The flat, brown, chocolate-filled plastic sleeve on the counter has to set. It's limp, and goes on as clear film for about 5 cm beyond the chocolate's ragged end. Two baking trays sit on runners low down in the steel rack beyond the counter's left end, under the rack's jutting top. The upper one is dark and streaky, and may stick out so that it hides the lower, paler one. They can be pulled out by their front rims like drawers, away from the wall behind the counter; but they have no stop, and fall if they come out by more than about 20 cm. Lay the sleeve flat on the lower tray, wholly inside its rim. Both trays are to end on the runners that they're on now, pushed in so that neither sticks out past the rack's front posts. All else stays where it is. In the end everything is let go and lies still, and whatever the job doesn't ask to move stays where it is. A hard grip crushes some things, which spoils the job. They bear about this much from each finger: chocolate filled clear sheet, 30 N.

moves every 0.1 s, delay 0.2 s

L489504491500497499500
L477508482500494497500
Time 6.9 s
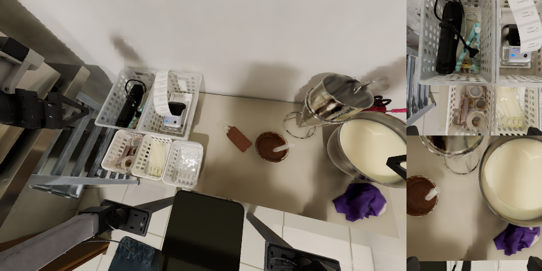C570 R592567259509590543598501479092 L417564295510587548598499482092

L464514468501491495500
L459513460503490494500
L459515454505490493489
L460518453506491493489
L462524451506491493487
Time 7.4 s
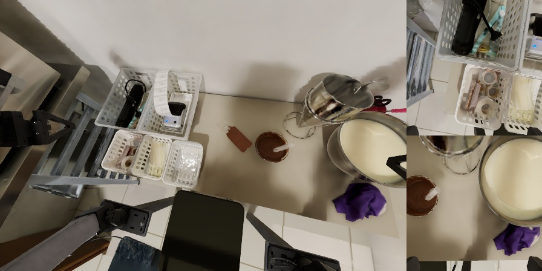C570 R592567259509590543598501479092 L402570284505588547600495499090

L465526451506491493492
L470528451508492494488
L473528451509492494492
L476528451510493495489
L476527452511493497493
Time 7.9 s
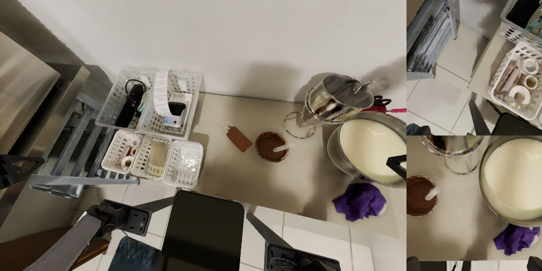C570 R592567259509590543598501479092 L379581261495586550595488530069

L477529453513493496489
L477529453514492497492
L475528453516491499493
L473527453516490502500
L469529453517490505500
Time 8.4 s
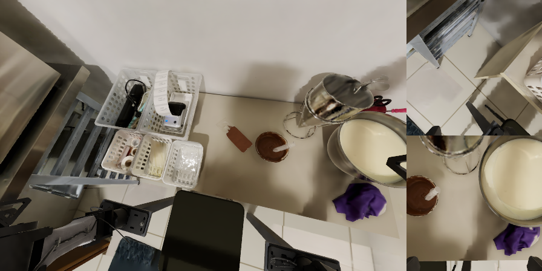C570 R592567259509590543598501479092 L364595235487582555583479552053

L466530453517489506500
L462534457517488507500
L458535459516487508500
L451536464514488509500
L445537466513488509500
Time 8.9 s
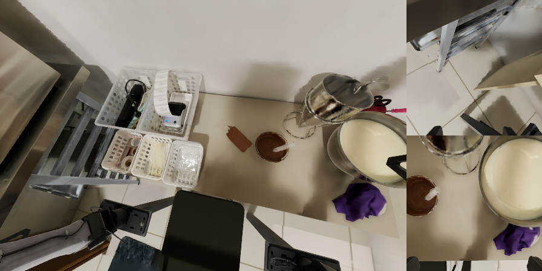C570 R592567259509590543598501479092 L353612213477573565570467563051

L440540473512488508500
L439543479512487506500
L438545489512488505500
L436546496512489504500
L434547504512491504500
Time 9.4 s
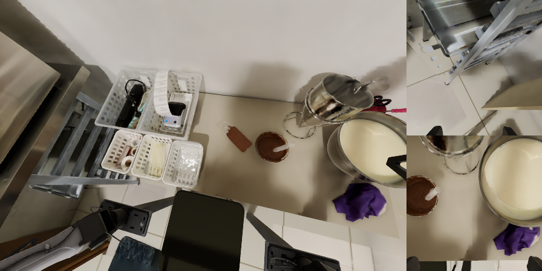C570 R592567259509590543598501479092 L335634201465564568562461568051

L434548508512491504500
L435548510512491503500
L436548511512491503500
L436548512511490503500
L437549513511490504500
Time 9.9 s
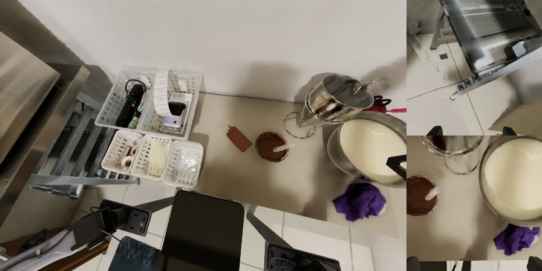C570 R592567259509590543598501479092 L313658202459559569556456570051

L442547514511490504500
L445544514511491504500
L454534512510492504500
L460526511509494504500
L474512508508496503500
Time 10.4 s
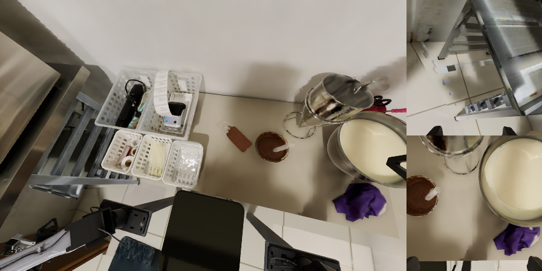C570 R592567259509590543598501479092 L293682207451554568548452573051

L485503506507498502500
L494498505506500502500
L496497505505501502500
L498498506505502502500
L498499506505502501500
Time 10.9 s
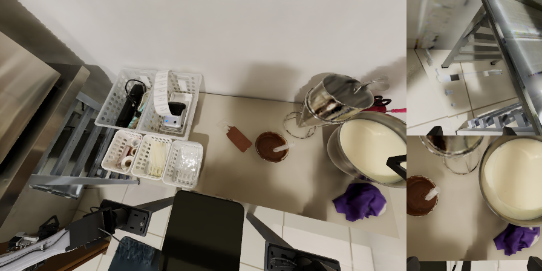C570 R592567259509590543598501479092 L285687208446551567545450575051

L499499506504502501500
L502501506503501500500
L502501505
L502501503
L503502502
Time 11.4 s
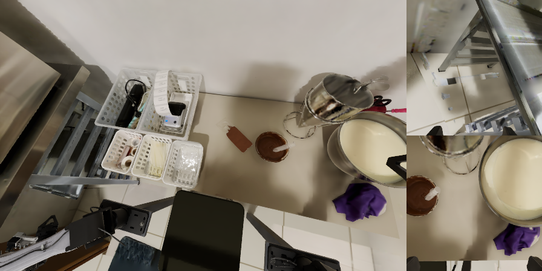C570 R592567259509590543598501479092 L284686208445548569546449572051

L503503501
L503503501
L503503501
L503502501
L503502501
L502502500
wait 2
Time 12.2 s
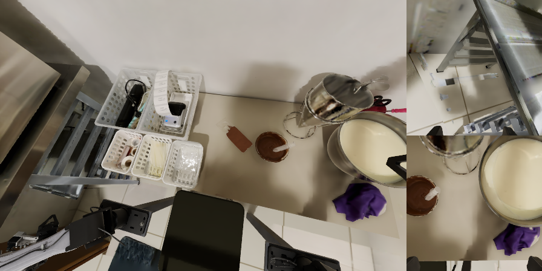C570 R592567259509590543598501479092 L285686209446547569546448572051

hold
L493504503505499498500
L486507507511498496500
L474509512519497494500
L466506516524496492500
L460500521528495490500
L458496525530495487500
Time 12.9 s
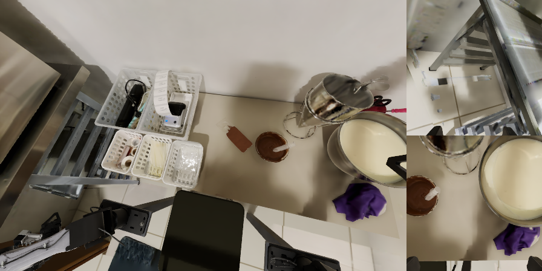C570 R592567259509590543598501479092 L282692212446543573541438567051

L461491530529495486500
L465489533527495484500
L473486534521495484500
L475484532516495485500
L480484527510496488500
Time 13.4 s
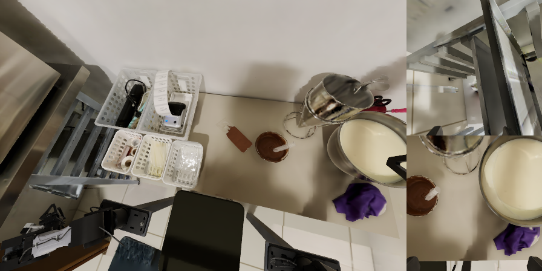C570 R592567259509590543598501479092 L269697224448527581523413544051

L481485521504495492500
L484488513501495495500
L486491508498494497500
L485489505497495500500
L486491508496495500500
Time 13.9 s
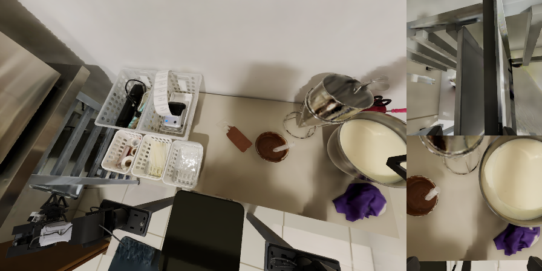C570 R592567259509590543598501479092 L268697237452525584507406532051

L486493513496496501500
L488495517496496501500
L489496519496497501500
L491498519496497501500
L491499516496497500500
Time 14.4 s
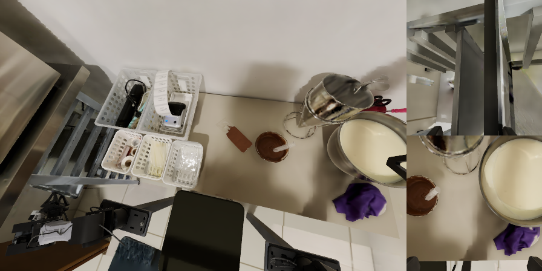C570 R592567259509590543598501479092 L267697239451525583506406532051

L492500513496496500500
L492500510496496499500
L492500508496496499500
L493500507497497498500
L493500507497497498500
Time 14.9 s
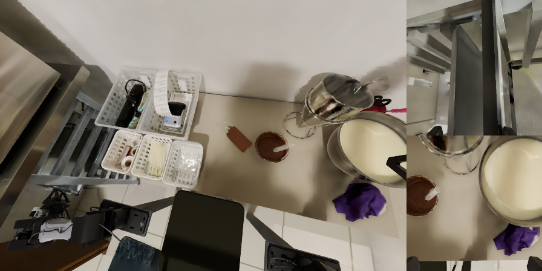C570 R592567259509590543598501479092 L267696243451525583508406532051

L493500507496497498460
L493500507496497498460
L493507504495495496474
L496517499495493494495
L496518499495493494500
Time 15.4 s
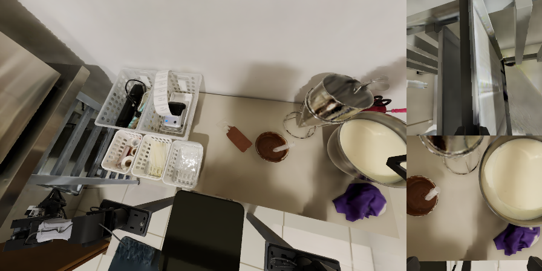C570 R592567259509590543598501479092 L266692245453521586513406531012

L496518499495493494500
L496518499495493494500
L496518499495493494500
L496518499495493494500
L496518499495493494500
L496518499495493494500
L496518499495493494500
L496518499495493494500
L496518499495493494500
L496518499495493494500
L497515499496494495500
L498512500497495496500
L500508503499496497500
L501505505500498498500
L502502510501499498500
L504500514501500499500
L505500520
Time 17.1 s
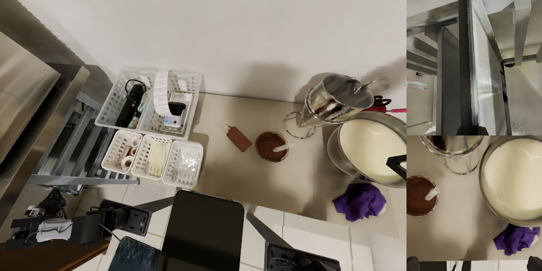C570 R592567259509590543598501479092 L266692245452521585513406530011

L505499524
L505499526
L504499525
L502499520
L501499516
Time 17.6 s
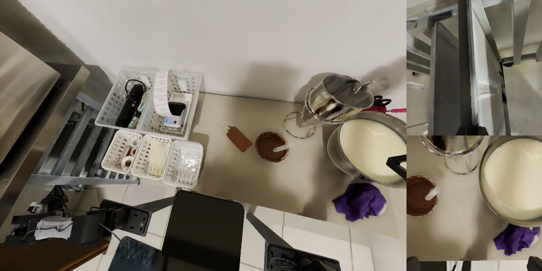C570 R592567259509590543598501479092 L268692251452520585513405529011

L499499510
L498499506
L498499504
L498499504
L498499504
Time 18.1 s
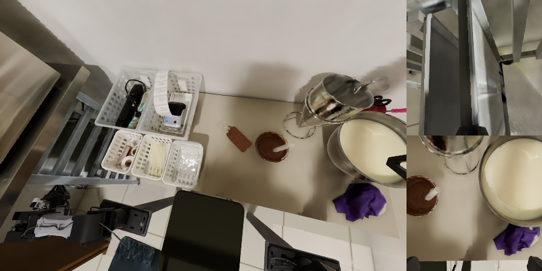C570 R592567259509590543598501479092 L269692255452519586513405529011

L498499504
L498499503
L498499503
L498499501
L498499500
L498500499
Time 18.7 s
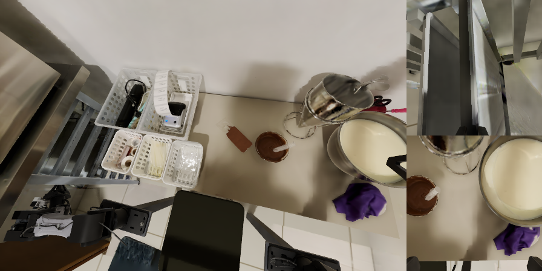C570 R592567259509590543598501479092 L269692256452520586513405529011

L498500500
L498499501
L498499503
L498498506
L499498508
L499498511
L500498513
L501498515
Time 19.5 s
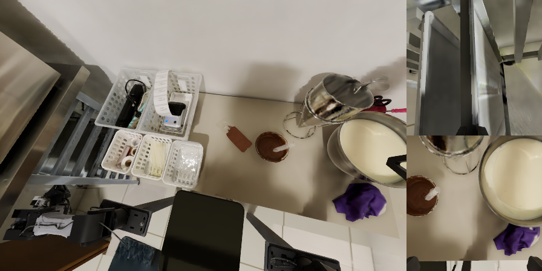C570 R592567259509590543598501479092 L269692257452521585512405530011

L502497516
L503498519
L503497520
L503498522
L503498523
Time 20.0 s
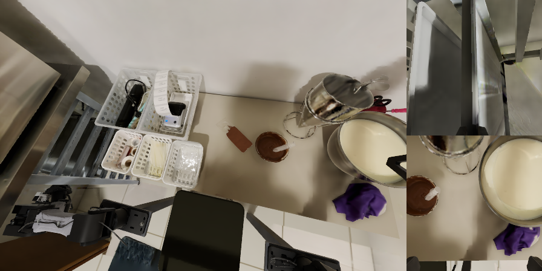C570 R592567259509590543598501479092 L270692263453522585510405530010

L503498522
L504498520
L504498515
L503498511
L502498506
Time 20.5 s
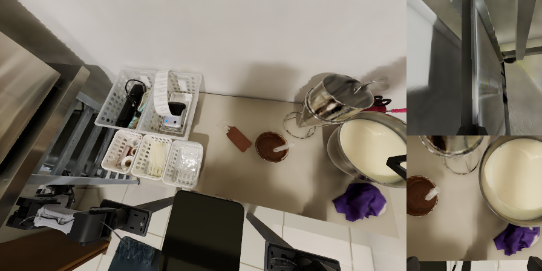C570 R592567259509590543598501479092 L271692272453523585510405531010

L501498502
hold
hold
hold
hold
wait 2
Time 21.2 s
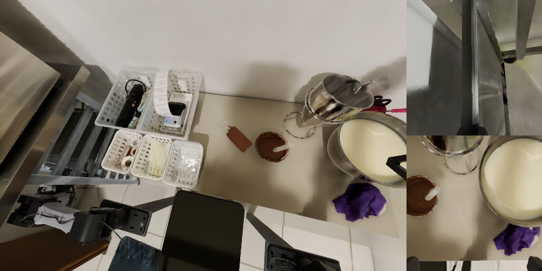C570 R592567259509590543598501479092 L271692274452523585510405531010

hold
hold
hold
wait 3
L501499500501500502540
L500498500501500502540
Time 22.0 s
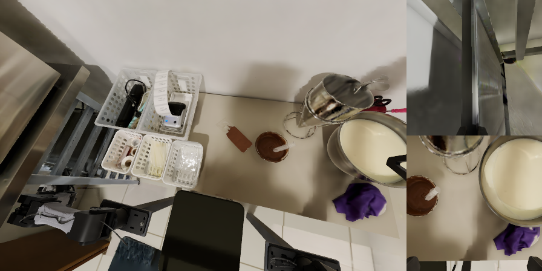C570 R592567259509590543598501479092 L271692274452522585510405531010

L500499499501500501524
L499501495
L499502493
L499502494
L494501493
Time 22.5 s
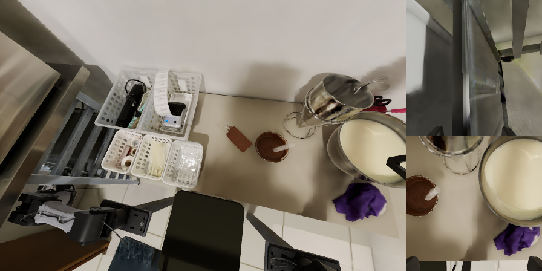C570 R592567259509590543598501479092 L272690276453521586513405530050

L488500490
L480498485499499500500
L475497481498499500500
L476504478493498499500
L480514476489498499500
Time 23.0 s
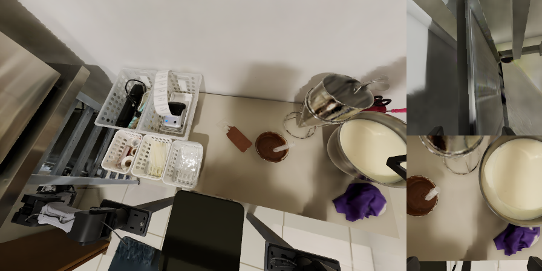C570 R592567259509590543598501479092 L270691274452519586514405529050

L489530478483498498500
L494542479478498498500
L500550484473498497500
L501552487470497497500
L502545492470498498500
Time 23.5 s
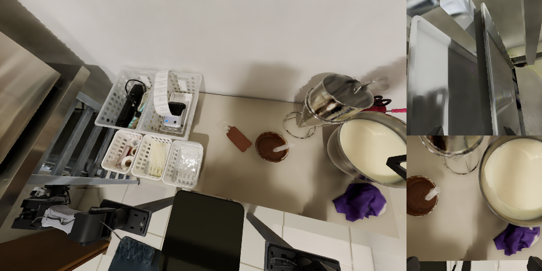C570 R592567259509590543598501479092 L264695267451529582516410541050

L502539495471498498500
L503529502475499498500
L503522505478500498500
L500513502484500499500
L497506497488499499500
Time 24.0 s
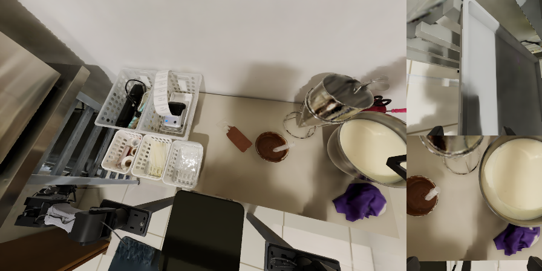C570 R592567259509590543598501479092 L266709266451551570514425565050

L495501494492499500500
L494499494493499500500
L494497496494499499500
L494497496495499499500
L494495497496499500500
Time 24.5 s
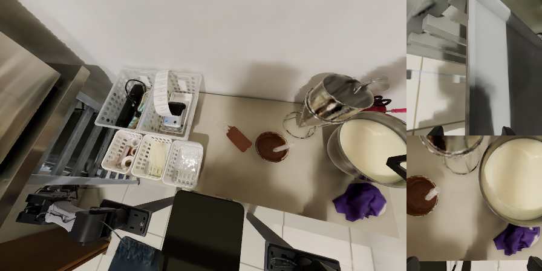C570 R592567259509590543598501479092 L267713266451557566515431571050

L493492499
L493492500
L493491501
L493489502
L494490502
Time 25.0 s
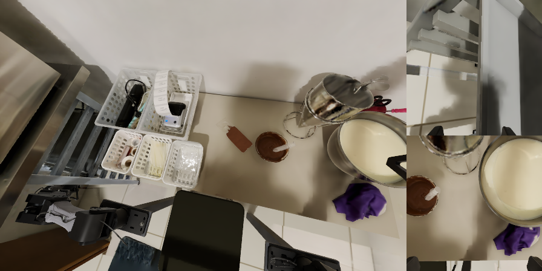C570 R592567259509590543598501479092 L268715265452561563512434574050

L495491502
L495491502
L496492502
L497495502
L500498501
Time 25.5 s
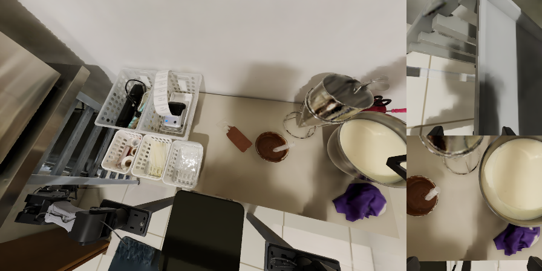C570 R592567259509590543598501479092 L266713265451561563513434574050

L502502501
L503503501
L503503501
L503503501
L502503500
L501502500
hold
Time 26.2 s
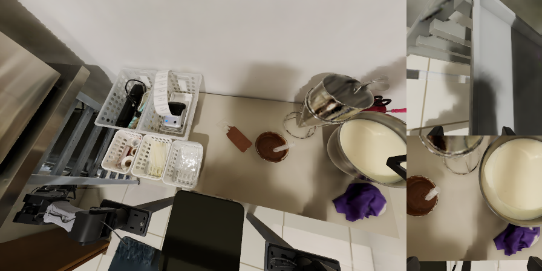C570 R592567259509590543598501479092 L266712265451560563514434574050

hold
L504503501
L507505502
L512507504
L511505506
L507500508
L503496509501499503500
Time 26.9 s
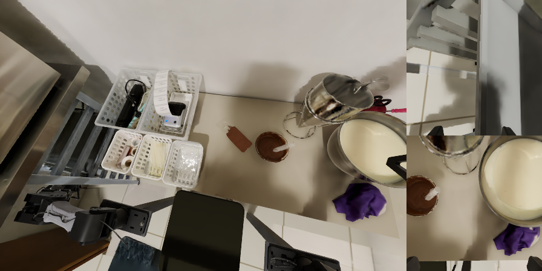C570 R592567259509590543598501479092 L270716266453562563512434574050

L500495507501498504500
L499496506501498503500
L497497503500498503500
L496498502500498502500
L496499501500498502500
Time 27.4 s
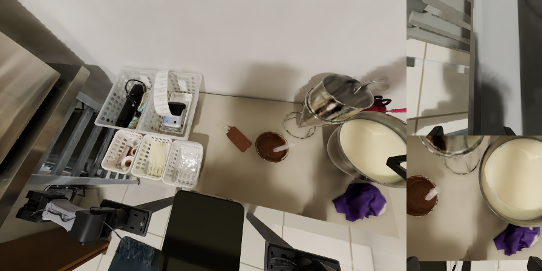C570 R592567259509590543598501479092 L275718269454561565514433573050

L496500500
L497501499
L498501499
L498502499499498500460
L498502498499498500460
